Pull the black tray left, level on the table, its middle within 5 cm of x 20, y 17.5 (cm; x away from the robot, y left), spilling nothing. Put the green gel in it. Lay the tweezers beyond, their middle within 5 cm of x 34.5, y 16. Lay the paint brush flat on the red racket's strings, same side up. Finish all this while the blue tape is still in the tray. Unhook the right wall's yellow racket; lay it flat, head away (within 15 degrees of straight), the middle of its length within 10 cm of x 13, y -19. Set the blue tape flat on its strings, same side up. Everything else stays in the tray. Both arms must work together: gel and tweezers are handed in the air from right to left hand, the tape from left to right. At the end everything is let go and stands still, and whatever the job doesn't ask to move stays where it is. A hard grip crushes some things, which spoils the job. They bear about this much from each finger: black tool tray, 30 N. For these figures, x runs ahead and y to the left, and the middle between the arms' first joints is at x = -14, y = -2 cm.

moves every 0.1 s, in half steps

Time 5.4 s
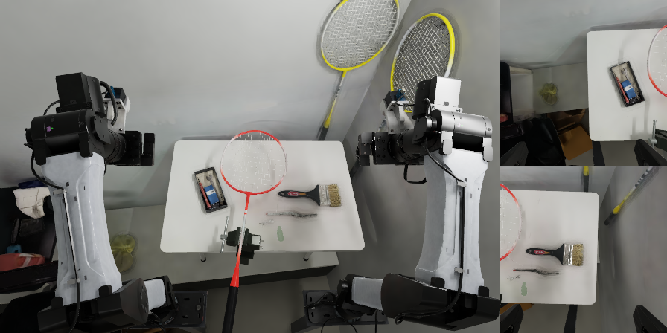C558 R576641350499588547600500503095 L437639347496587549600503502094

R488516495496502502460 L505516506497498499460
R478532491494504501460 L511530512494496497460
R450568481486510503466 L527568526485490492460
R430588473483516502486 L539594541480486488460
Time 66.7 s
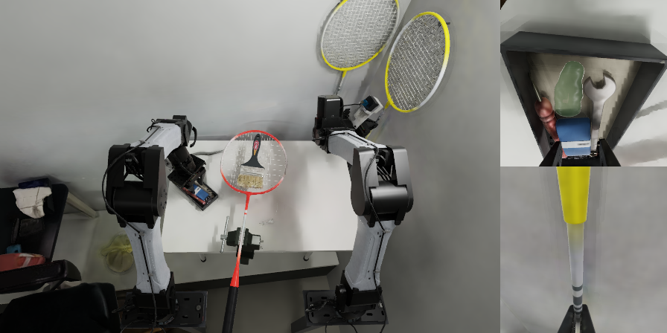C558 R599674400593518532532503405006 L463712363520597486560500580034

R484502490495504487495 L500518491
R488502490495504487495 L500518491
R491510491494502488495 L500516491
R494514489491502491495 L500516491
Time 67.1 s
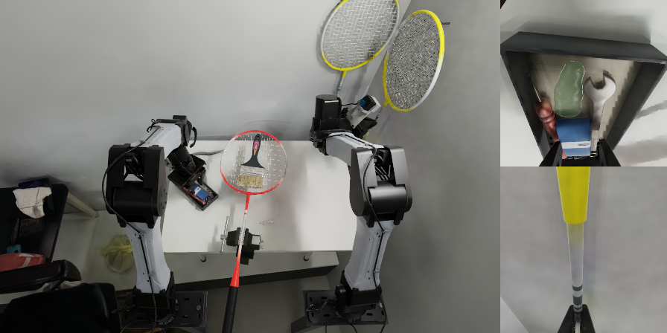C558 R598672400594514532532504405006 L463712363520597486560500580034

R497516490490502494495 L500516491
R495516491491504496495 L500516491
R495518491489502497495 L500516491
R495518491489502497495 L500516491
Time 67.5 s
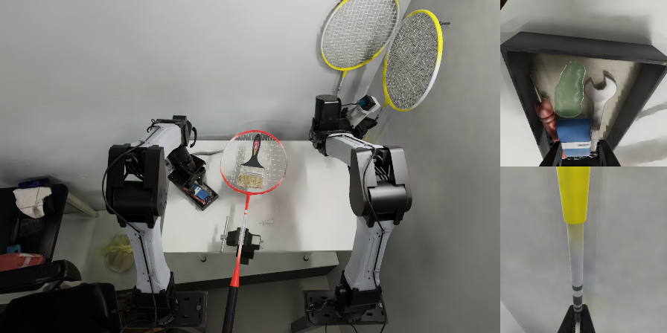C558 R598672399594513531531504405006 L463712363520597486559500581034

R496518493489502497495 L500516491
R497518495492500497495 L500516491
R499516498495500498495 L500516491
R500514500 L500516491
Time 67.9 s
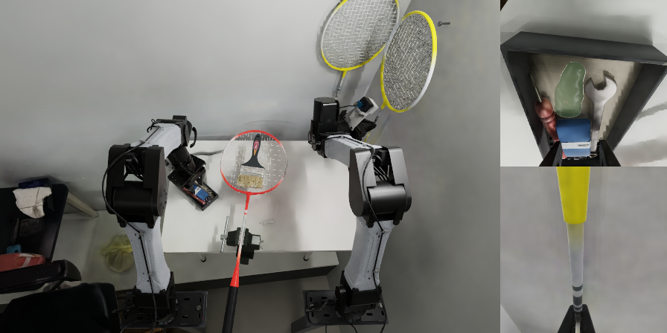C558 R598673398594513531531500405006 L463712363520597486559500581034

R500508504 L500516491
R500506504 L500516491
R500504504 L502516490
L502516490
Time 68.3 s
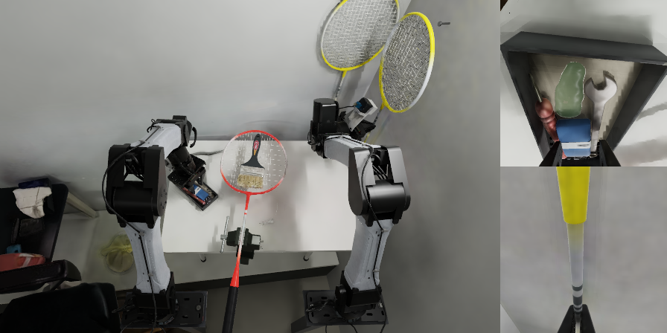C558 R597674398594513530531499405006 L463712363520597486559500581034

L500516491
L500516491
L500516491
L500516491
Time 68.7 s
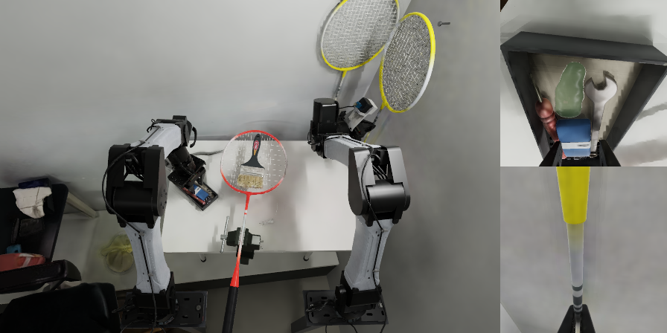C558 R597674399594513531531500405006 L463712363520597486559500581034

L500508491
L500502491
L499496489
L500490487496498500500
L500498487
L501504488
L500508491
L499510489
L500512491
L500516491
L500516491
L500516491
L500516491
L500516491
L500516491
L500516491
L500516491
L500516491
L499504494
L499492494
L497492490
L497492486
L497494486
L497496486
L497500486
L497502486
L497506486
L498510488
L498512488
L498514488
L498514488
L496514488
L498514488
L498514488
L498514488
L498514488
L498514488
L498514488
L498498492
L499484494
L498480492
L498478488
L497482490
L497484490
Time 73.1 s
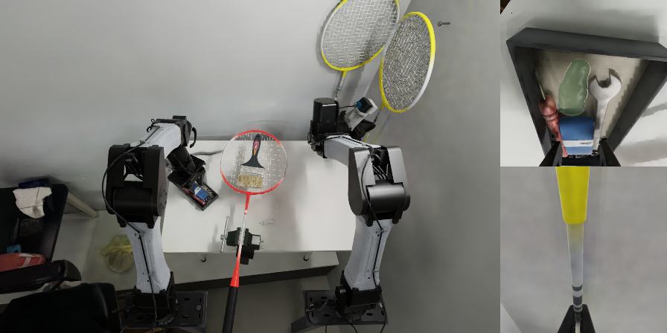C558 R597674399594513531531500405006 L463712362520597485559501581034

L498484492
L498484492
L496484493
L496484493
L497486495
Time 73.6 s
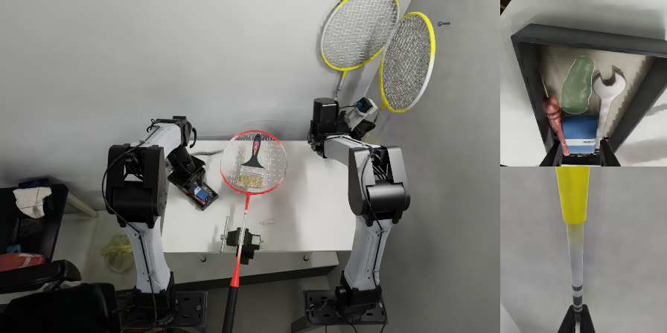C558 R597674399594513531531500405006 L463712361520597483559502581034

L498486496
L498486501
L500488504
L499488507
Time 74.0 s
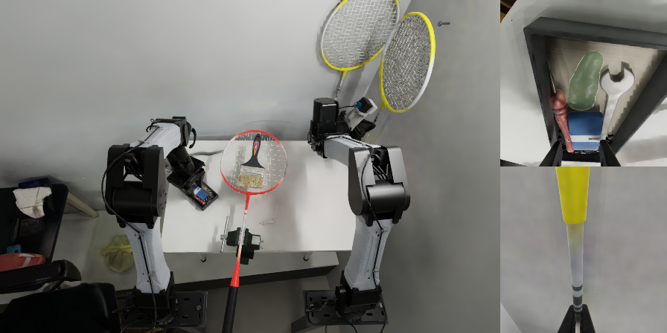C558 R597674399594513531531500405006 L462711360520596482558503581034

L499490507
L500494504
hold
hold
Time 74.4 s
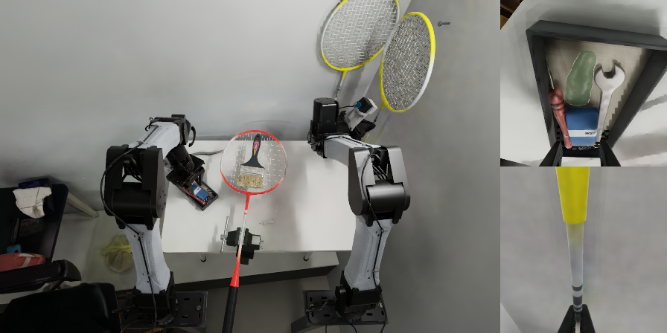C558 R597674399594513531531500405006 L462710361520597484558502581034

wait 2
L500506500
L500510500
L500512500
L500516500
L500520500
L500522500
L499524498
L501526497
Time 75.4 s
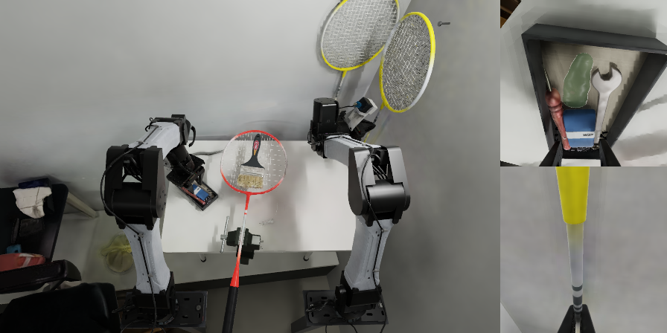C558 R597674399594513531531500405006 L462710361520597485558501581034

L500528496
L501530497
L500528496
L500526496
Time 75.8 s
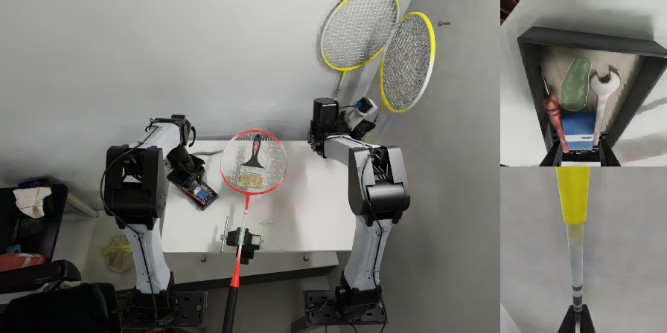C558 R597674399594513531531500405006 L462711362520597486558500581034

L501526493
L501526493
L501526493
L500522496
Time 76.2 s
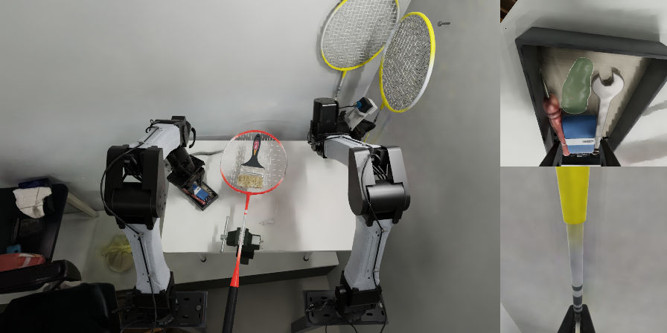C558 R597674399594513531531500405006 L462712361520597485558500581034

L500518496
L500512496
L501506497
L501506497
L501504497
L501504497
L501504497
L501504497
L501504497
L499504498
L499504498500500500494
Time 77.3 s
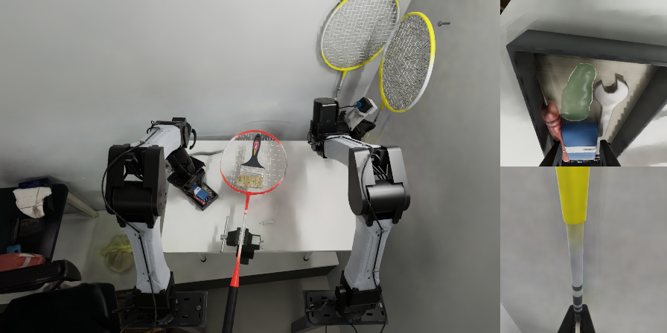C558 R597674399594513531531500405006 L462713361520597485558501581033

L499504498500500500494
L502504499500500500488
L501504502502500499488
L502504499500500500488
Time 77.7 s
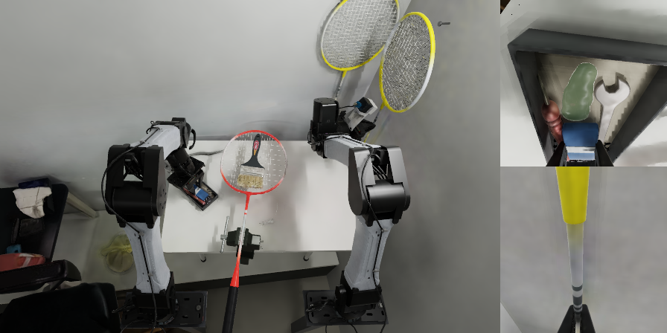C558 R597674399594513531531500405006 L462713361520597485558501581025

L500504500500500500488
L500504500500500500494
L500504500500500500494
R502484490493496499495 L500496500500500500494
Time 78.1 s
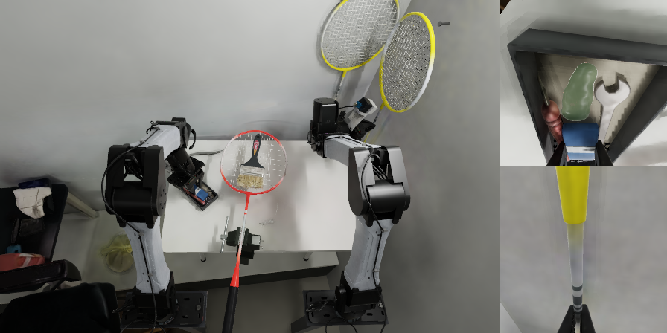C558 R597674399594513531531499405006 L462713361520597485558501581025

R502468481487492500495 L502488499500500500504
R503430458469482500495 L500470500
R503392436458472501495 L499452498
R498362418450466503495 L504436498503502501500
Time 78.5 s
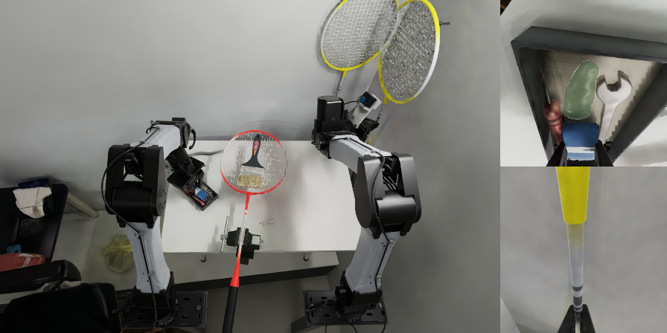C558 R597664394591518537540487409006 L462713361520597484558502581025

R493360412445462506495 L511420499505508502500
R484388407435460509495 L518412500508514503500
R472412406427458511495 L523406501513520504500
R447438401428458522495 L530406500516524505500
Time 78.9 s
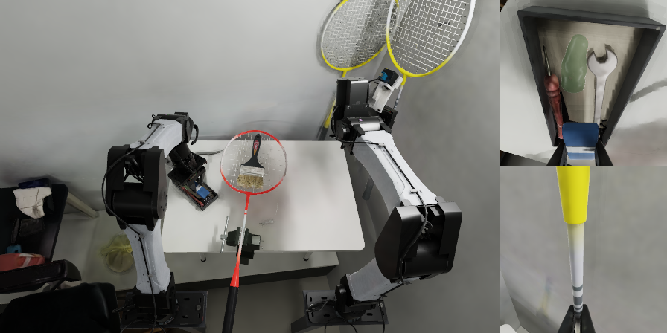C558 R595641382582532547556470423006 L465707361518597483562502578025

R424458393431462531495 L529410496516526505500
R399502388434470543495 L528414497516526505500
R386542383437480553495 L526416498517528507500
R393594384436492555495 L528416497517528507500
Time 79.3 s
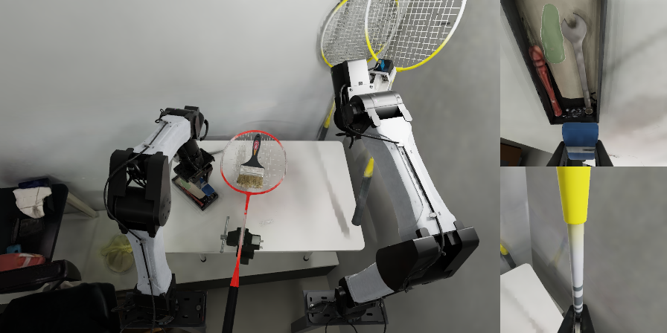C558 R579635371564558550575466443006 L469700360514598485571500570025

R403628390434502555495 L528416497519528506500
R415648400434512550495 L530418498519528506500
R419648409439516547495 L530420498519528506500
R426654417442518544495 L533422499519528506500
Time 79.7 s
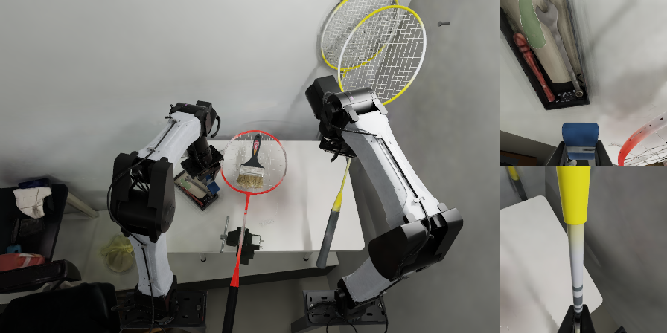C558 R566655359547584527582469451006 L475695359510599488580500560025

R431656423445518542495 L534424496519528506500
R430654430448516543495 L534424496521528505500
R428650438453512544495 L535426498522528507500
R422646446458502549495 L536428500523528506500
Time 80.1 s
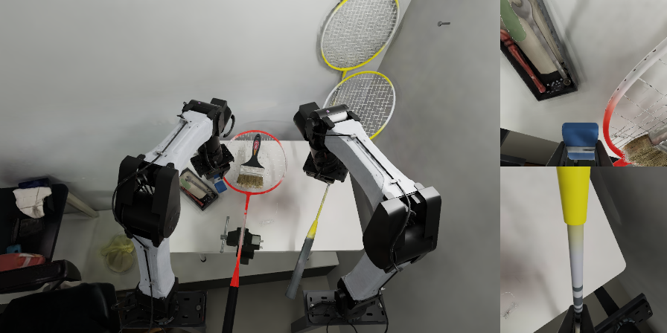C558 R556679350530595500585473454006 L481691359505599491587500549025

R420642449462492553495 L538428500523528506500
R421628455472478559495 L538430500522528504500
R423614463481464564495 L538430500522526504500
R430594473492458563495 L539434502522526504500
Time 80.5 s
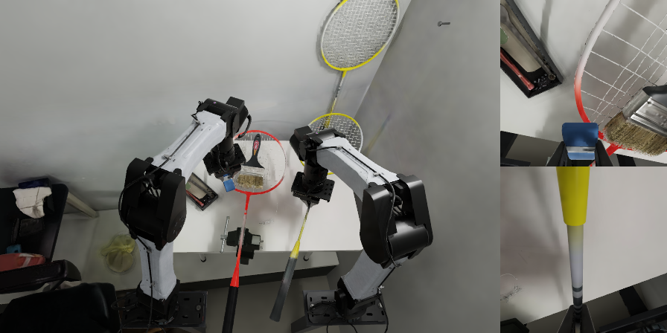C558 R546699342505599486593490465006 L488687358502600496593500536025

R439578482499458559495 L539436502522526504500
R452564489501464549495 L540438504522526504500
R460554492502470539495 L540442504522526504500
R470546491501478529495 L540446504521526505500
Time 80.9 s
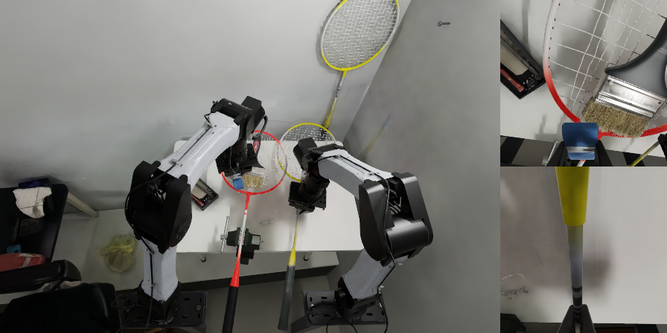C558 R540709342486598487597511480006 L495684358499600503597500524025

R479542486498484522495 L540452504521526505500
R486532482497490515495 L531458507518520504500
R491526482495494512495 L522466507513514504500
R494518480493496508495 L509470509511508503500
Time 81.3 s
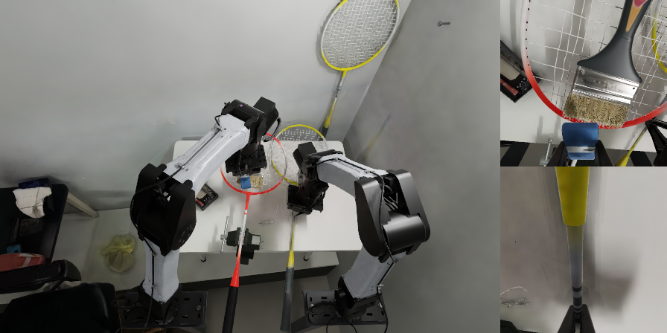C558 R538714343481598488597517485006 L500682358498600507599501515025

R496512479492496506495 L505470509510506502500
R499508476491498505495 L503470505509506500500
R499506476491498505495 L503470505509504500500
R500506473491498505495 L503470505509504500500
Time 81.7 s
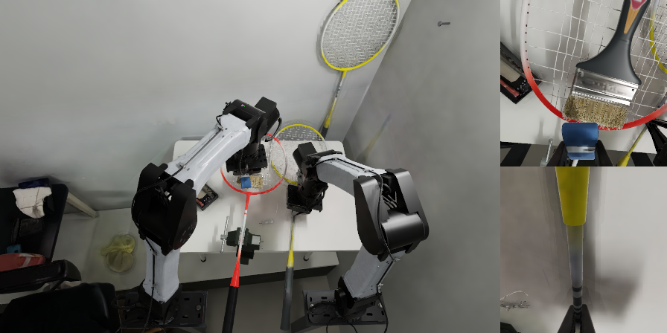C558 R538714343481597489597518486006 L500682358497600508599502515025

R500506473491498505495 L503470505509504500500
R499504476493498504495 L504472503508504498500
R499500485495500503495 L501480502506502499500
R500498491 L499484498
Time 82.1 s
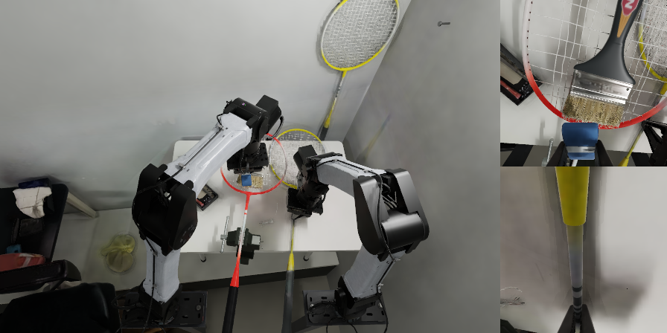C558 R538715340479597486597519486006 L500680359497599510599502513025

R502498495 L500486500
R502498495 L500486500
L500488500
L500490500
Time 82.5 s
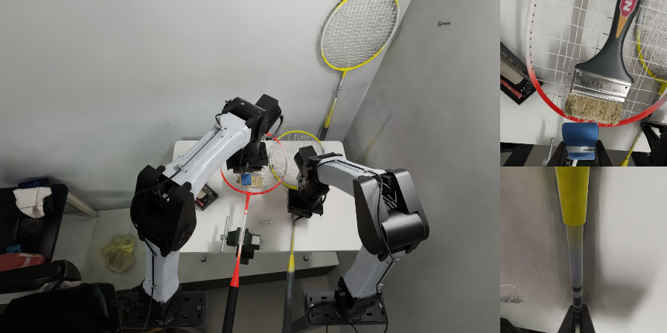C558 R538715340479597484597519486006 L500678359497599511599501513025

hold
hold
hold
hold
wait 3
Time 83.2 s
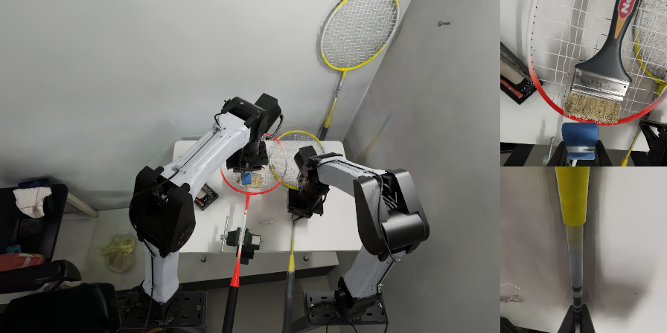C558 R538715340479597485597519486006 L500678359497599512599501513025

hold
hold
hold
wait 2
R500486500500500500540
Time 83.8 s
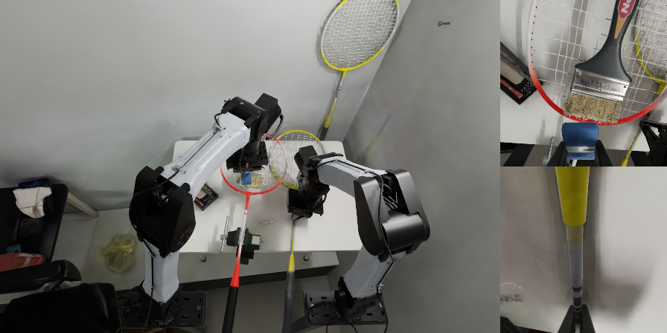C558 R538715340479597485597519486012 L500678359497599512599501513025

R500472500500500500540
R493442499511500499537
R485420501523500497511
R469418500549500495506
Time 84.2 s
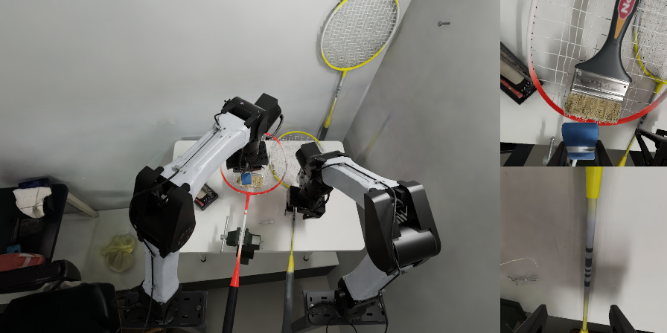C558 R537706339478597493597521488054 L500678359497599512599501513025

R458430497568500492500
R453450493578504489500
R454460508583508491500
R449456528590514492500
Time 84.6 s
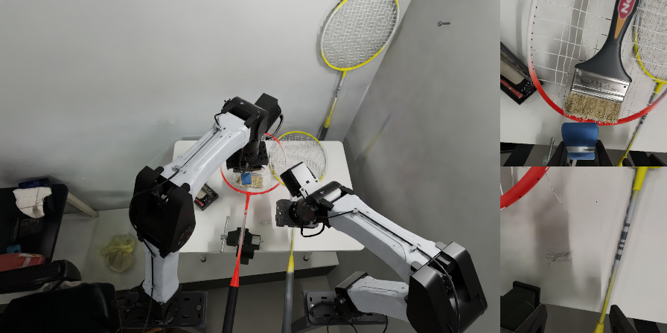C558 R528697332480594527598520503054 L500678359497599512599501513025

R446450539596516493500
R442442545599518496500
R442436548603520499500
R441428551606520501500
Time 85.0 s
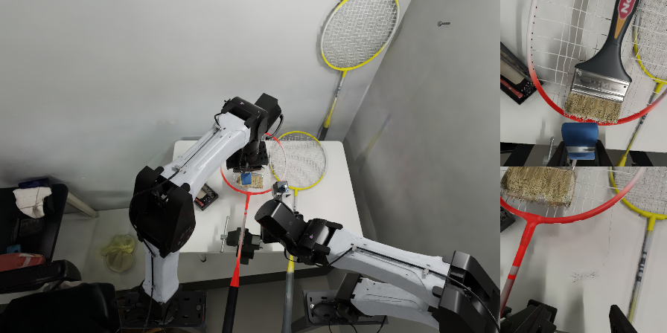C558 R518693332482575564598511515054 L500678359497599512599501513025

R436418551609520502500
R432414555610518504500
R428408553610516504500
R439412570592516509500
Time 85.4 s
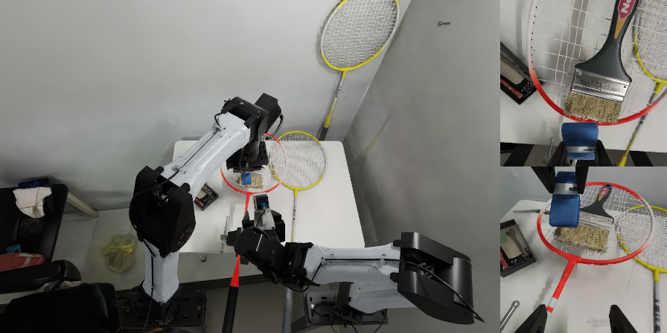C558 R507689337483540590598498519054 L500678359497599512599501513025

R446414582579514513500
R459426591557512515500
R474442592541510515500
R486448577528508515500
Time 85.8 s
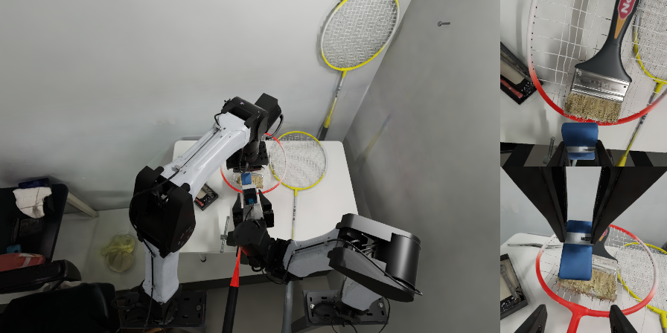C558 R503686349488520597599492513054 L500678359497599512599501513025

R477448552521502519500
R474456529515498517500
R480476517510498511500
R486486512506498508500
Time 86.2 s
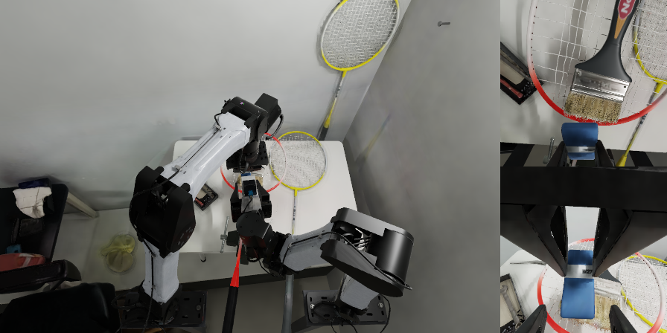C558 R501681353487514598599496514054 L500678359497599512599501513025

R489488510505500509500
R489490510504502507500
R491490509504502507500
R493492508504502507500
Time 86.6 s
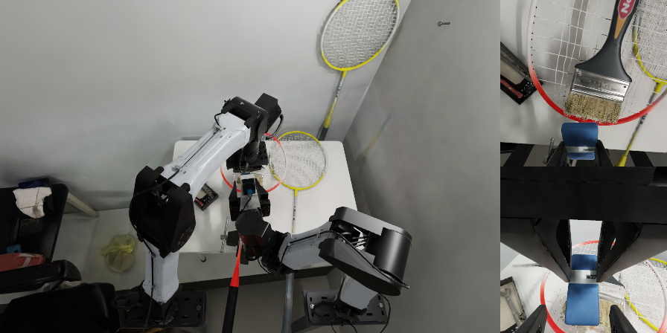C558 R500680354486513598599498514054 L500678359497599512599501513025

R497494504
R499496503
hold
hold
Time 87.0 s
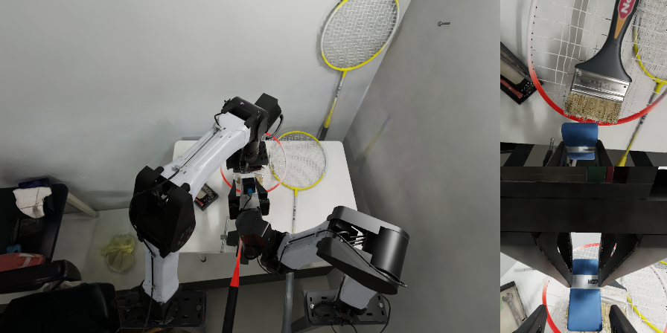C558 R500680354486511598599500514054 L500678359497599512599501513025

hold
R502504499
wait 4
R505502497499500498495
R510504497499500498495
R510504497499500498491
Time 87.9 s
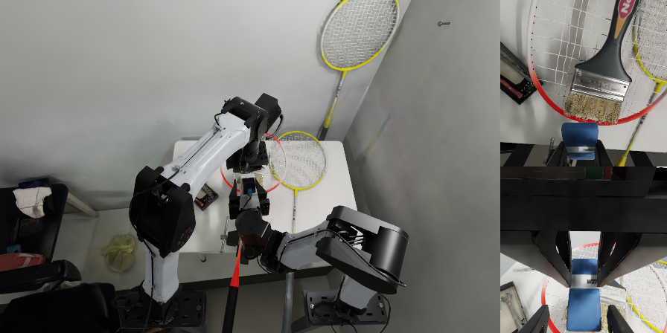C558 R500680354487511598599500513049 L500678359497599512599501513025

R510504497499500498491
R509504495499500498491
R507504496499500498491
R507502496500500500491
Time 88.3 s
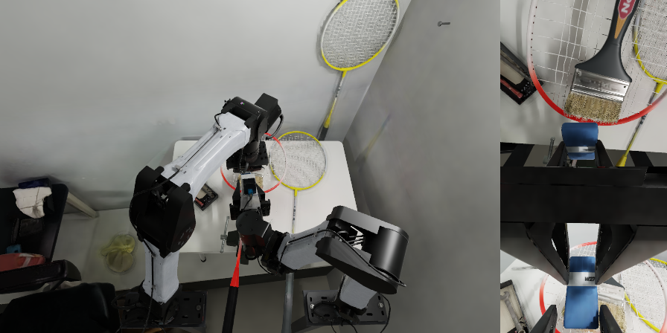C558 R501681354487512598599499513036 L500678359497599512599501513025

R505498497500498500491
R504496498501498502491
R500492500501498502491
R498494501501500502491
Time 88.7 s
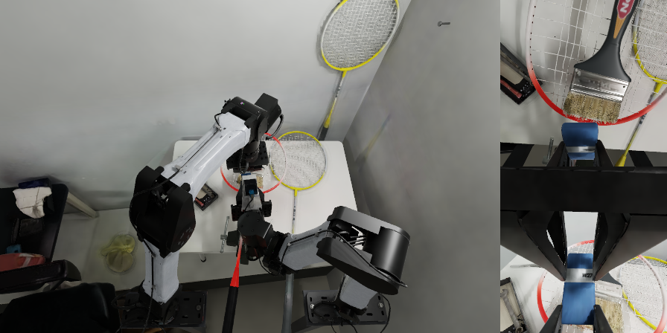C558 R501681354487513598599498514026 L500678359498599512599501513025

R498494501501500502491
R498494501501500502495
R498494501501500502495
R498494501501500502495
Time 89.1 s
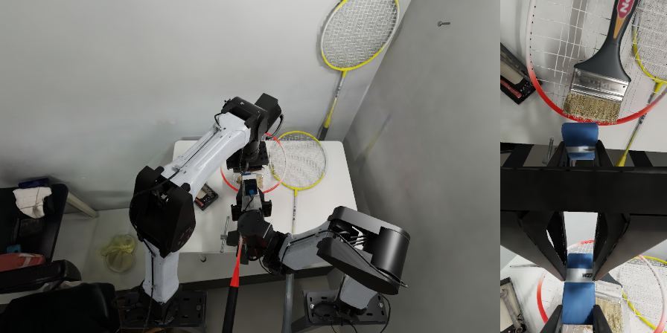C558 R501681354487513598599498514026 L500678359498599512599501513025

R498494501501500502506
R498494501
R498494501
R498494501
R498494501
R498494501
R498494501
R498494501
R498494501
R498494501
R498494501
R498494501
R498494501
R498496501
R498496501
R498496501
R498496501
R498496501
R498496501
R498496501
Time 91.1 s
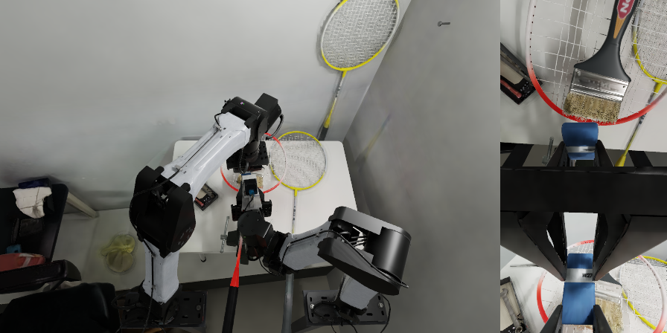C558 R501681354487513598599498514026 L500678359498599512599501513025

R498496501 L500500500500500500534
R498496501 L500502500500500500534
R500504500 L502502499499500498521
R507526496494500489500
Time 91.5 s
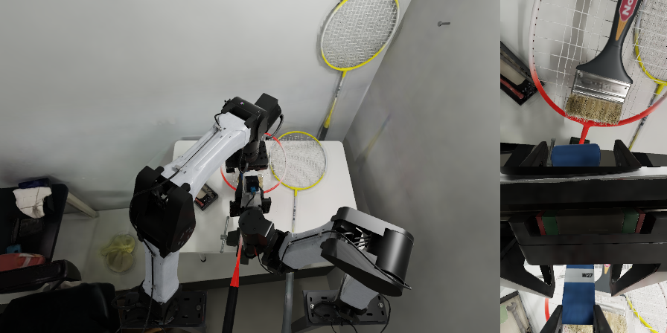C558 R500676354486508599599505514026 L500678359497599513599502513059

R506534495494500488500 L504502498
R506534495494500488500 L504502498
R509530473494500488500 L501490502
R512526453494500488500 L499480507
R531526477485490488500 L481458515504500498500
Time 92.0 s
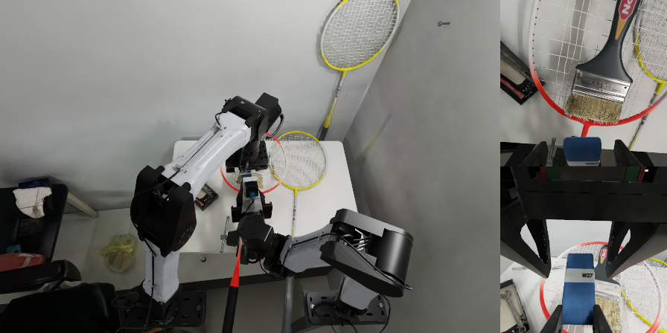C558 R502680351486512598599498514026 L500677359497599512599502513059

R550518510475480490500 L466438522511500499500
R595506550473484496500 L439432522516500501500
R620506562474484498500 L423430522522500502500
R654528571475496490500 L393434506522498511500
